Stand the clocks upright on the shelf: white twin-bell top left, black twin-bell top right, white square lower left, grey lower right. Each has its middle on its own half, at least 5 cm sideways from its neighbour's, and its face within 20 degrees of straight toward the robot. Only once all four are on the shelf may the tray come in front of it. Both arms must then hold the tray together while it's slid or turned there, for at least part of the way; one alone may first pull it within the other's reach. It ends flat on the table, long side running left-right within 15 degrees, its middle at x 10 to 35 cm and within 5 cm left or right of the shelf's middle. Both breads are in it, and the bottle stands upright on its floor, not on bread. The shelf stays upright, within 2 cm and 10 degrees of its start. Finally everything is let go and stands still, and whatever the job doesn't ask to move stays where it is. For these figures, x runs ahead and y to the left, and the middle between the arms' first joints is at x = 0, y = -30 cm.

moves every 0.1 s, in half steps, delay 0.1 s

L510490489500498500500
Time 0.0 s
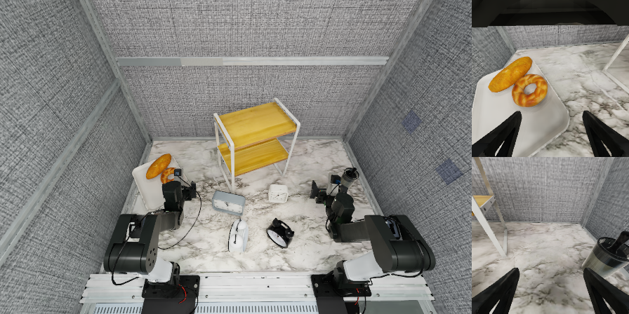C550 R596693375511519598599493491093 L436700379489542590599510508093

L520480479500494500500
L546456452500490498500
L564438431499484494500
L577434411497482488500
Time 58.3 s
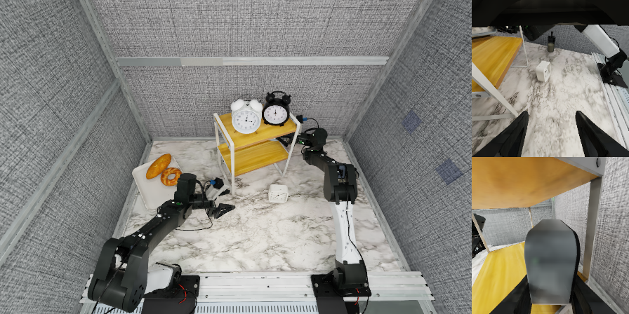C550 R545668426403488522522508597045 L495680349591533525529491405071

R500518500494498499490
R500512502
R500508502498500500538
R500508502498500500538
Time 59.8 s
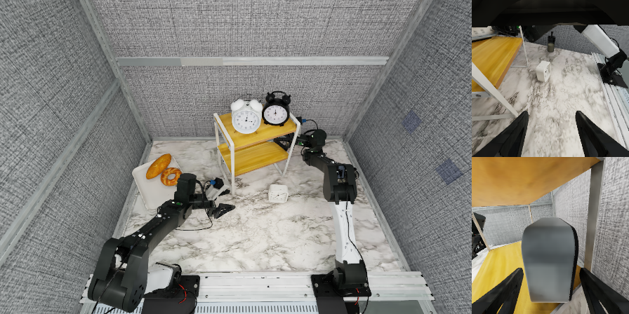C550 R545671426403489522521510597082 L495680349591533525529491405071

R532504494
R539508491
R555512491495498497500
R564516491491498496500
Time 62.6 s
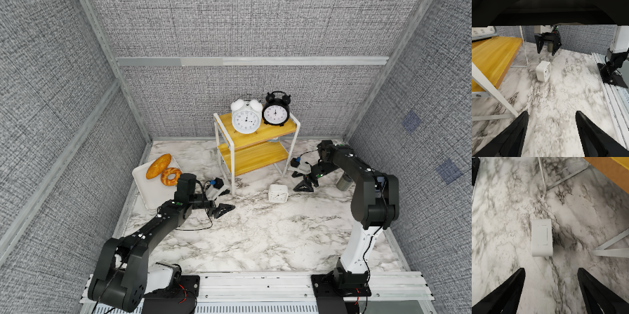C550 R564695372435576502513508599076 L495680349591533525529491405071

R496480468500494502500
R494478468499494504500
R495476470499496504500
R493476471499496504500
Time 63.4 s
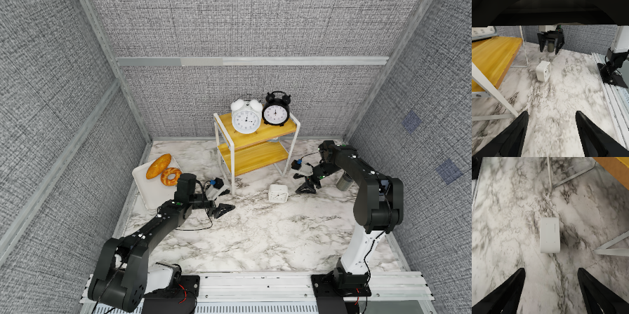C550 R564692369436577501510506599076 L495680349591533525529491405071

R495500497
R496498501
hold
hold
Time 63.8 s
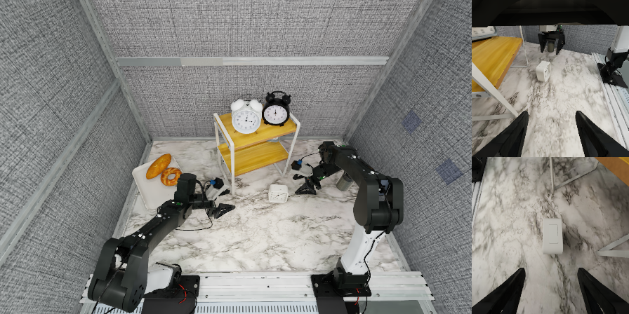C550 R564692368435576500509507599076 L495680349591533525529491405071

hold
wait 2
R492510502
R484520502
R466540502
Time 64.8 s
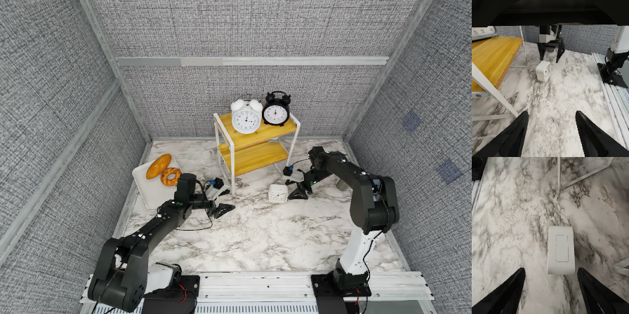C550 R555699365435576497506509599076 L495680349591533525529491405071

R480538519502508500500
R494530518500508500500
R499524515500506498500
R502522510
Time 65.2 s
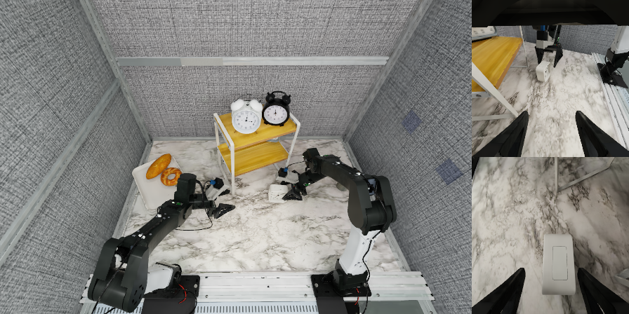C550 R552702367434575500507506600076 L495680349591533525529491405071

R501522506
R503522503
R503522503495504497491
R502520501495502497491
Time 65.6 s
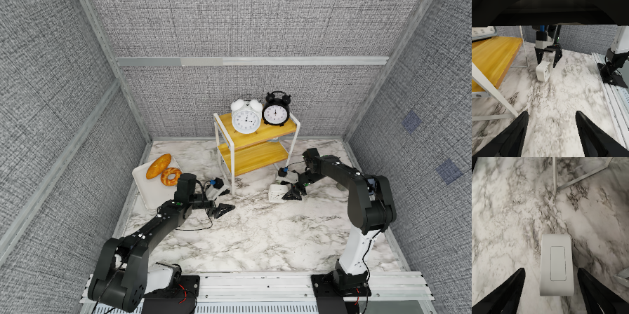C550 R552703367434575500508507599074 L495680349591533525529491405071

R502512501498502499495
R502506501
hold
hold
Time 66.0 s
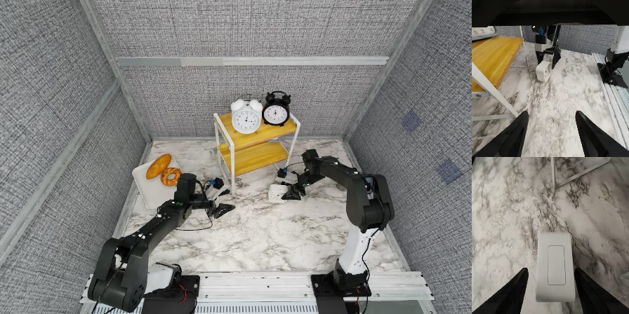C550 R552705367434575500509508599068 L495680349591533525529491405071

R502500501501500498494
R502500501500500498494
hold
hold
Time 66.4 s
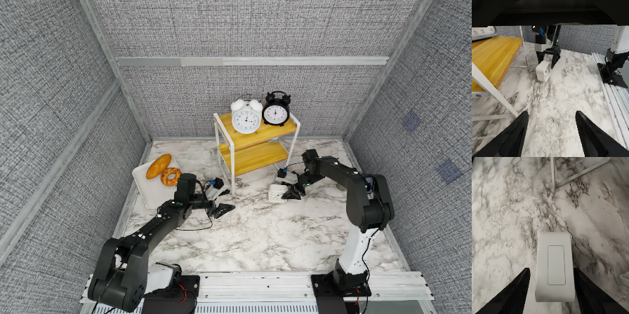C550 R552705367434575500509508599062 L495680349591533525529491405071

hold
hold
R500498500500500500495
R500498500500500500495
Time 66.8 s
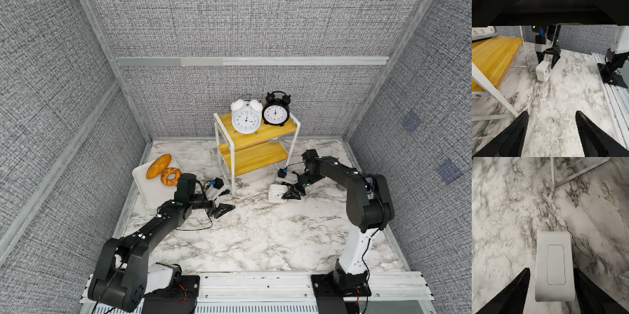C550 R552705367435576500509508599061 L495680349591533525529491405071

hold
hold
hold
hold
R500498502502500500460
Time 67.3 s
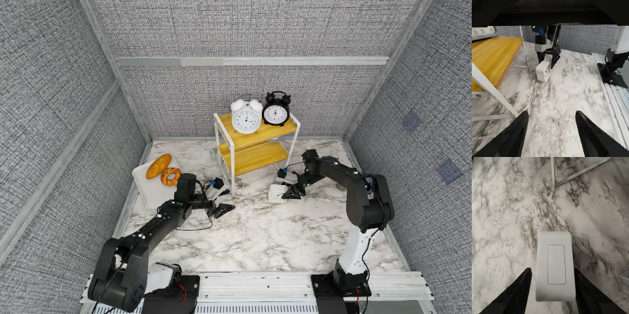C550 R552705367435576500509508599058 L495680349591533525529491405071

R500498502502500500460
R500498502502500500460
R500498502502500501460
R500498502500500500460
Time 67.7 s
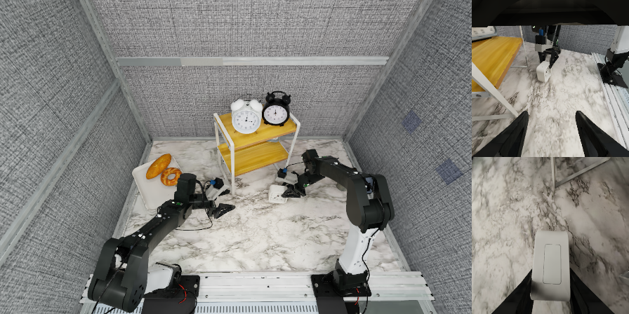C550 R552705367435576500509508599043 L495680349591533525529491405071

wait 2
R499496502
R498496500
R498482499500498502490
R495466495501498504490
R480448470499492513490
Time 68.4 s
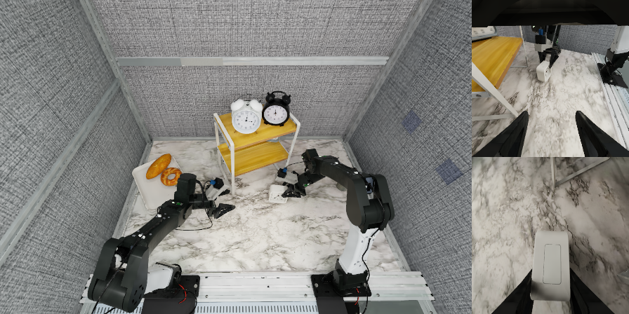C550 R552705367435576500509508599043 L495680349591533525529491405071

R467434442495484522490
R447430393481476531490
R430432356465472541490
R423442337446476548490
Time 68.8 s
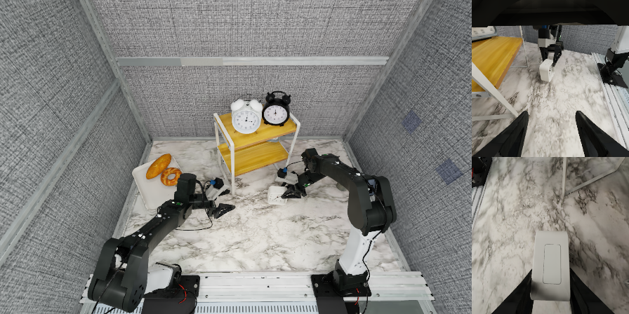C550 R549699360432573492502513599043 L495680349591533525529491405071

R425448337430482550490
R427446394449488552490
R426444448472492552490
R419444515509490545490
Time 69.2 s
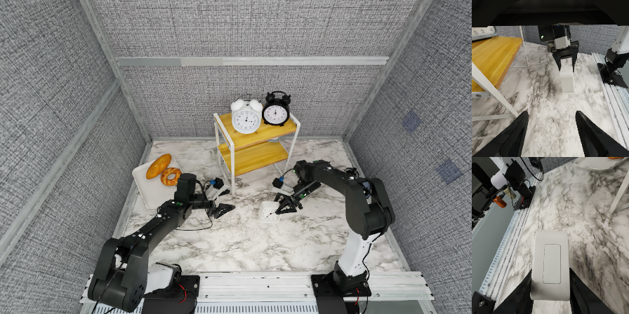C550 R538694341422554468487536592043 L495680349591533525529491405071

R414442562538486536490
R417438580550486527490
R427442571548488519490
R454466538527492510490
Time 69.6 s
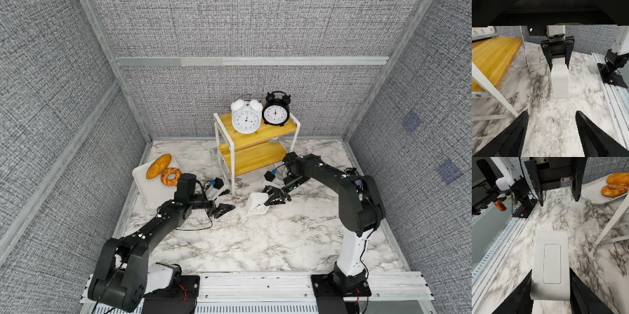C550 R526687349418549470476517596043 L495680349591533525529491405071

R474486519512496505490
R489500507
R495504503
R494500501
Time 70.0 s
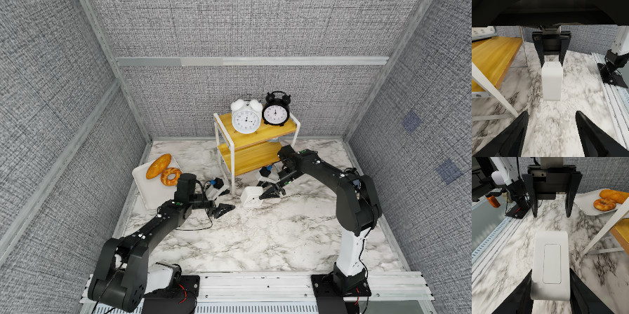C550 R522684353417549473473507596043 L495680349591533525529491405071

R494498501
R494498501
R494498501
R496498501
R496498499
R496496499
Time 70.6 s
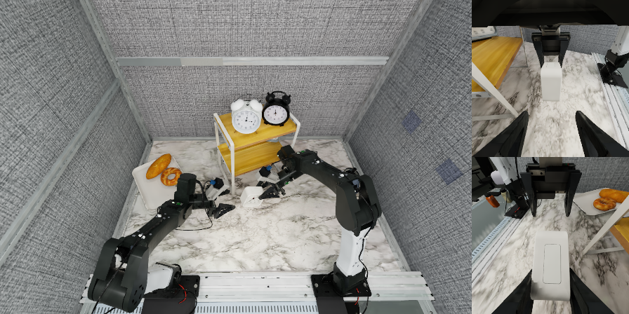C550 R522684353417549473473507596043 L495680349591533525529491405071

R498496499
R498496499
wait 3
L511504503
L522508505500502498500
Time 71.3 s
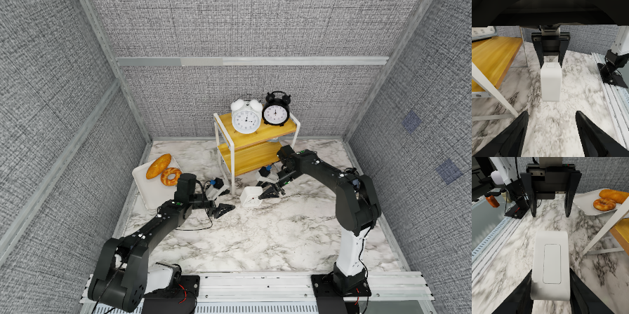C550 R521684353417549473473507596043 L495680349591533525529491405071

L546518513500504498500
L564528519498506499500
L572530524498504499500
L571520528501502496500
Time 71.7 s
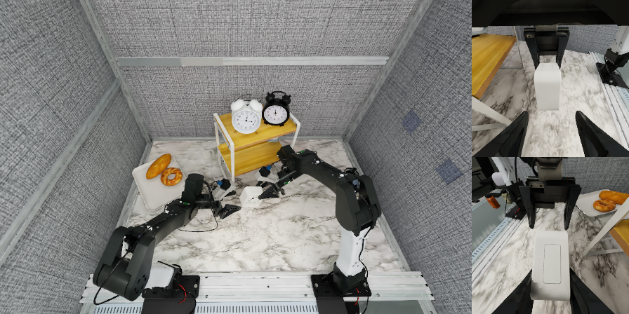C550 R521684353417548472473507596043 L503684349592533520525489404071

L554506528505498495500
L539500524505496497500
L521494518505496497500
L512494514
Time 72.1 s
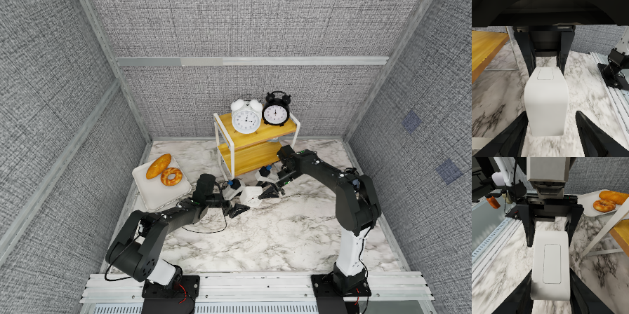C550 R521684353417548472473507596043 L511687351593532519524489403071

L507498511
L504502507
L504502507
L503504503500500500495
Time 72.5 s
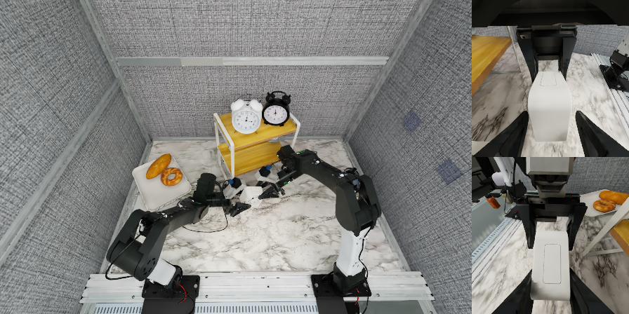C550 R521684353417548472473507596043 L511686353593531521525490404071

L502502501500500500495
hold
hold
hold
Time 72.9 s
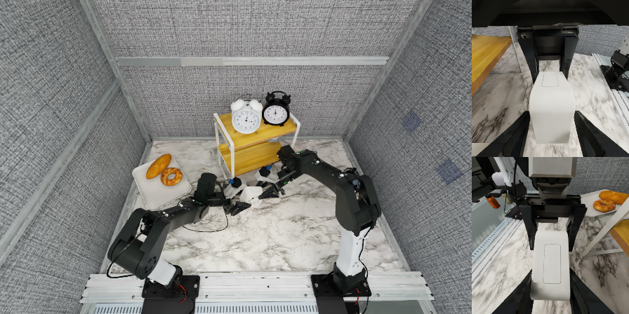C550 R521684353417548472473507596043 L512686353593531521525490404067

hold
L500500500500500500495
L500500500500500500495
hold
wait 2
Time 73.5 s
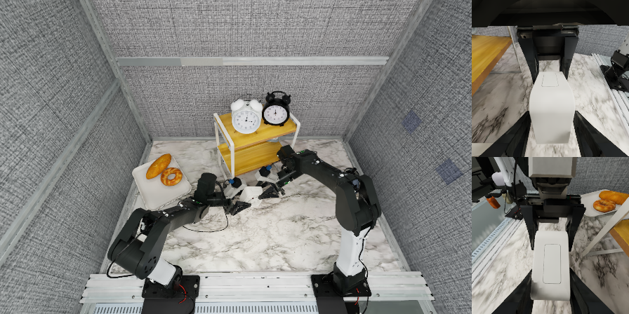C550 R521684353417548472473507596043 L512686353593531521525490404063

hold
L500500500500500500494
L500500500500500500494
hold
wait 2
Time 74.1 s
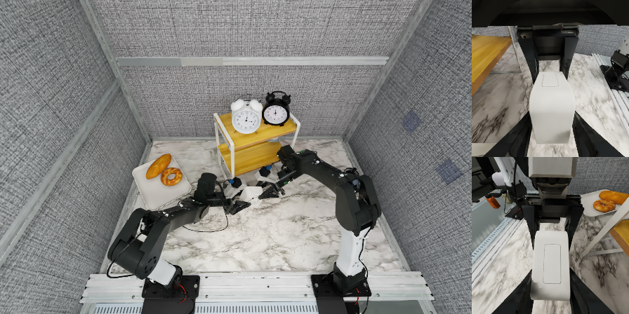C550 R521684353417548472473507596043 L512686353593531521525490404058

hold
L500500500500500500460
L500500500500500500460
L501500498500500500460
L501500498500500500460
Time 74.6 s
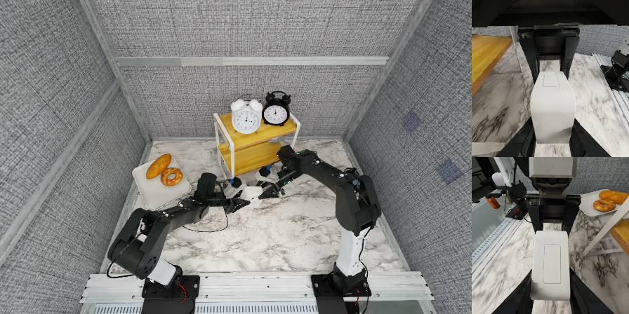C550 R521684353417548472473508596043 L512687353593531521525490404041

L501500498500500500460
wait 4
R500500500502500500525
R500500500502500500525
R500500500502500500522
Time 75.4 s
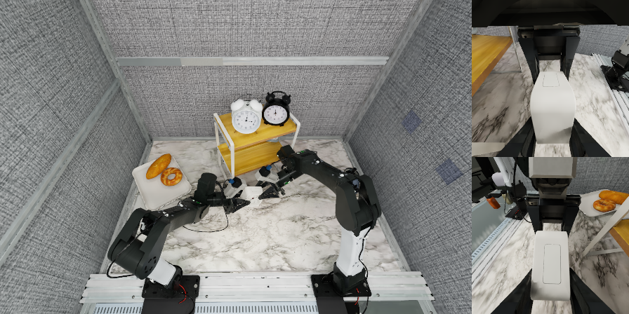C550 R521684353417548473473508596055 L512687353593531521525490404041

L496500501
L495500503
L495500503
R504502499 L496498501
R506502499
R520492505500504498500 L498498500
R536484512500508498500 L496496501
R557470515497516495500 L477486497504500493490
R575456519494522491500 L456474496507496486490
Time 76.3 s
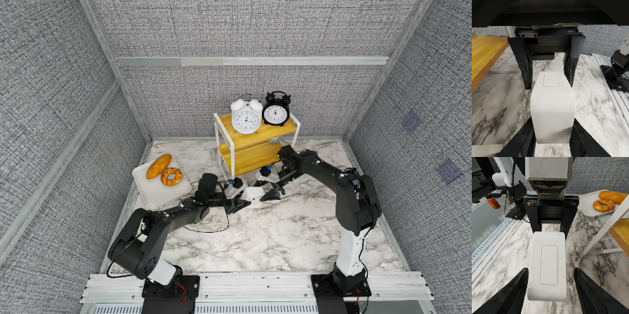C550 R522684354417548473474508596066 L512687353593532521525490404041

R570454500481532482500 L417452496511490477490
R558462476468540471500 L391424493519486469490
R542482451451552458500 L376408505523478466490
R532504437438562449500 L373406512523476468490
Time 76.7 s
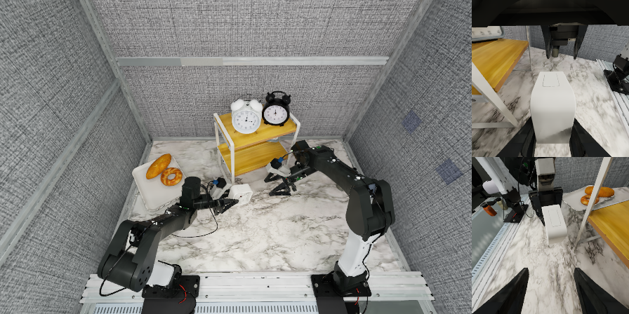C550 R531676354416551483490516598066 L496683354592523533536490407041

R526518438432574449500 L381410529515480470490
R524524447434582450500 L387416542507486471490
R529526458437592453500 L406416562502506475490
R529524468441598459500 L420412579503524479490
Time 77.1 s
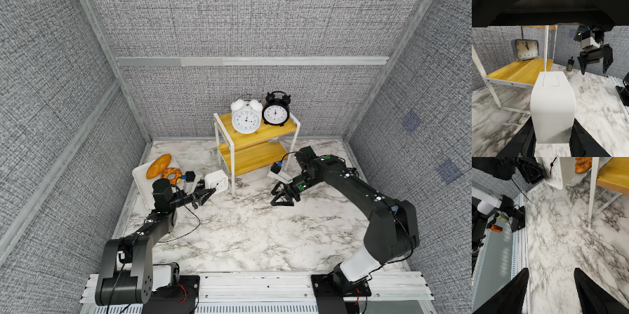C550 R534675341425565489526545586066 L474672361587506549550489414041

R531526474444602466500 L455424593509534487490
R532526480448606472500 L482446589513534495490
R534526486452610481500 L509474564510524500490
R535524492457612486500 L520492547506512501490
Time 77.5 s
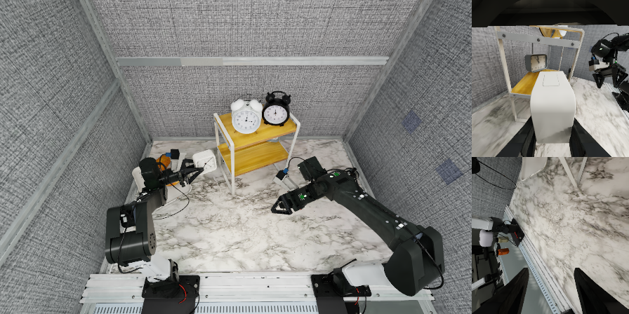C550 R536677333434575500565558550066 L465662378591499541540489409041

R533520498460614495500 L522496521504506501490
R530516505463616501500 L515496513
R526512514469606508500 L504492509
R523508519476594510500 L502492510
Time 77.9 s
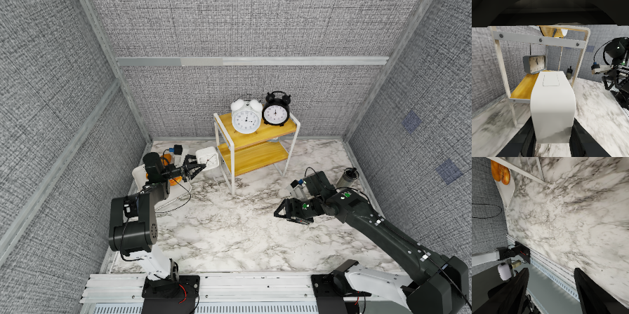C550 R540679327440579514579561500066 L467663381593498537537490408041

R519504526485570508500 L502492510
R513502528493550506500 L502492510
R509502529500532502500 L502494508
R508504525504522499500 L503498505
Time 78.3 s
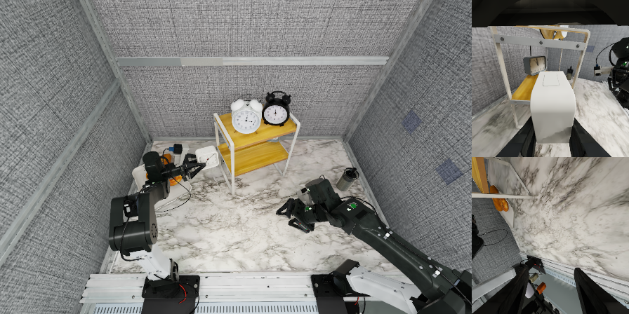C550 R541679327442578522572562469066 L467661382593498537537491407041

R508504523508514498500 L503502503
R507502521510510498500
R507502519510508498500
R506500517508506498500
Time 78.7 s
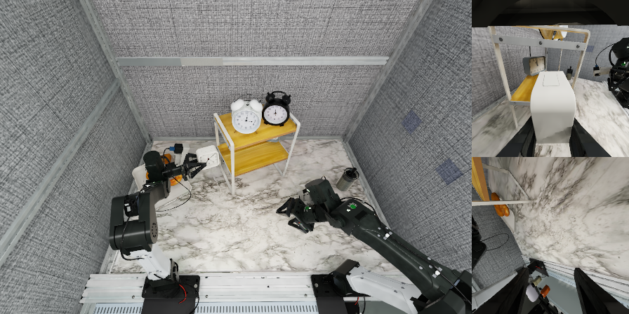C550 R541680328443578525570562465066 L468662382593498536536491407041

R505500511506504499500
R504500507
R503502503
hold
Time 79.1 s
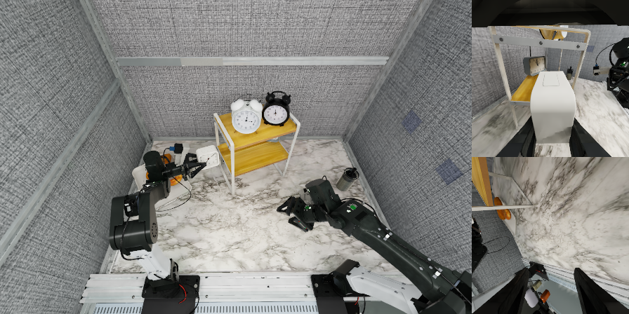C550 R542680330444578528570563466066 L468661382593498537536491407041

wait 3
L508502506
L515502513
L538504522
L555504530
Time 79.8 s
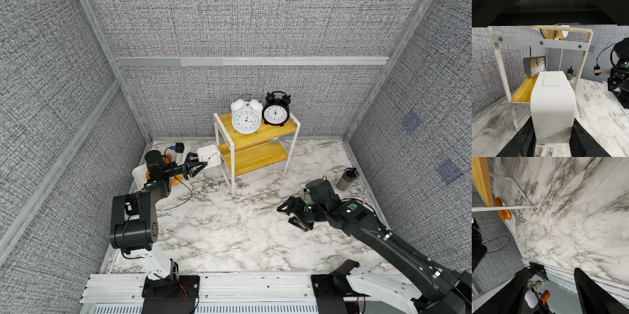C550 R542680330444578529570563466066 L469662384593498536536491407041

L566504533500502498490
L569502537500502498490
L567504539501508498490
L567504539502514500490
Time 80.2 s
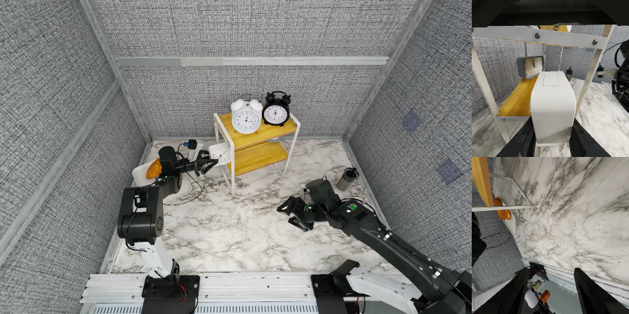C550 R542680330444578529570563466066 L481663388595498533532490406041

L557508533504516499490
L547512526502518500490
L528520512500512500490
L515520504500508500490
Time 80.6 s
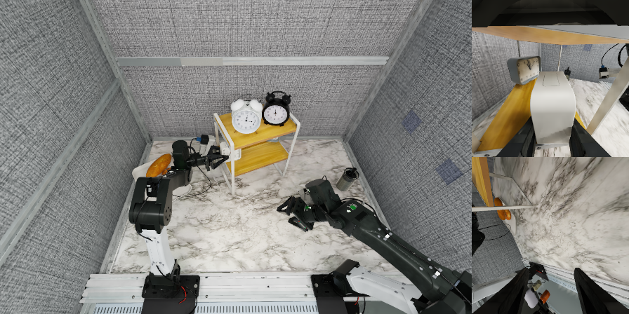C550 R542680330444578529570563466066 L491665395597498525525491404041

L505520495502506500490
L502518493502506500490
L502518491504506499490
L502518491504506499490
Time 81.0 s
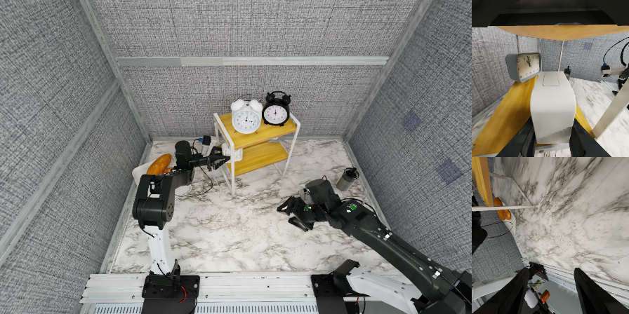C550 R542680330444578529570563466066 L492668396597498524524489404041

L502516489
L501516487
L501512487
L501510485
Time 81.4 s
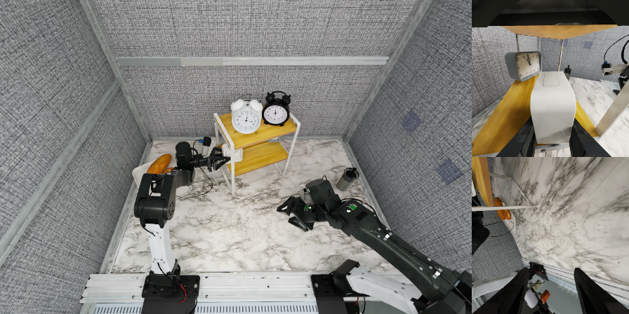C550 R542680330444578529570563466066 L492670396597498524524491403041

L501510485
L501510487
L501512487
L501512487
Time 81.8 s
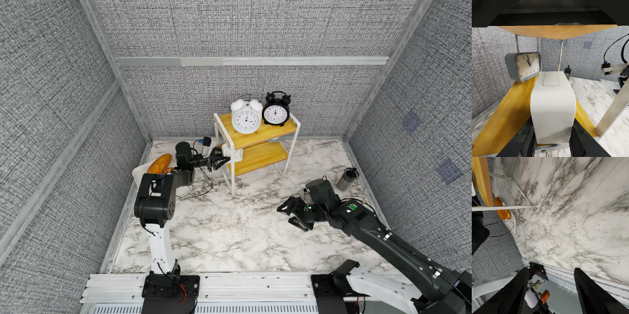C550 R542680330444578529570563466066 L492670396597497524523492403041

L501512487496504501536
L500510492496502501536
L501504496498502500531
L499504496
